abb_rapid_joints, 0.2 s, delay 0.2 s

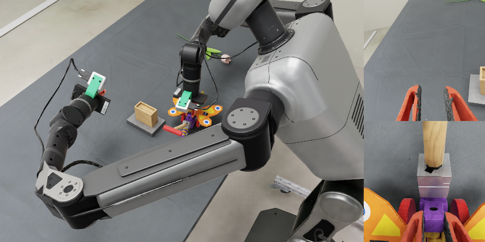R joints 19 153 -52 -21 -83 3, 293 -62 82, -6 19 -98, 99 14 -3, 16. L joints -27 130 -75 -32 18 70, 512 129 238, 34 -86 -38, -91 -20 -35, 18. Camera -115 694 983, 34 -58 -74, -86 -50 0
T_ROB_R: MoveAbsJ [19.4,153.3,-52.3,-20.8,-83.1,3.4], vmax, fine, tool0;
T_ROB_R: g_MoveTo 16.2;
T_ROB_L: MoveAbsJ [-27.2,130.5,-75.4,-32.4,18.5,70.0], vmax, fine, tool0;
T_ROB_L: g_MoveTo 18.3;

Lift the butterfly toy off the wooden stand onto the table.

T_ROB_R: MoveAbsJ [18.3,153.2,-52.8,-21.3,-82.9,2.9], vmax, fine, tool0;
T_ROB_R: g_MoveTo 0.0;
T_ROB_L: g_MoveTo 18.9;
